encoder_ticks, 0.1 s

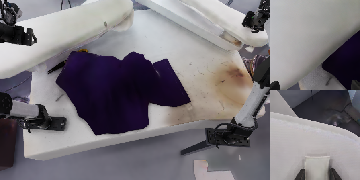R joints -7 124 123 -49 10 12, 560 -558 223, 61 -25 -75, -38 -92 0, 32. L joints 12 77 99 -83 5 12, 281 500 320, 48 0 -88, -2 -100 -2, 94. Camera -187 -3 899, 42 2 -91, 8 -100 1
1967,3460,3448,1492,2163,2182,32,2183,2930,3170,1103,2111,2185,94

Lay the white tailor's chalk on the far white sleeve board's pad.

1967,3461,3451,1487,2160,2185,53,2183,2930,3170,1103,2111,2185,94
